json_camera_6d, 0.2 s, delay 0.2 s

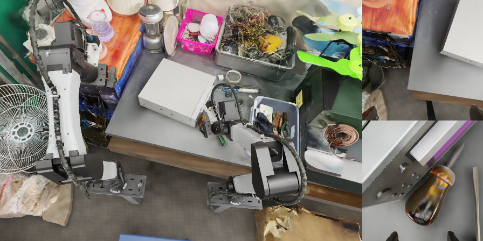R 111 34 941, -39 4 92, 90 -20 39, 48. L -267 -138 708, 2 -1 100, 100 8 -2, 93. Camera 884, 2 -47 -88
{"right": {"position": [0.111, 0.034, 0.941], "rotation": [-0.201, -0.979, -0.040, 0.898, -0.201, 0.393], "gripper": 0.048}, "left": {"position": [-0.267, -0.138, 0.708], "rotation": [0.079, -0.997, -0.014, 0.997, 0.079, -0.018], "gripper": 0.093}}

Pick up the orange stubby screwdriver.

{"right": {"position": [0.101, 0.022, 0.961], "rotation": [-0.241, -0.966, -0.090, 0.872, -0.257, 0.417], "gripper": 0.048}, "left": {"position": [-0.267, -0.137, 0.708], "rotation": [0.079, -0.997, -0.014, 0.997, 0.079, -0.019], "gripper": 0.093}}
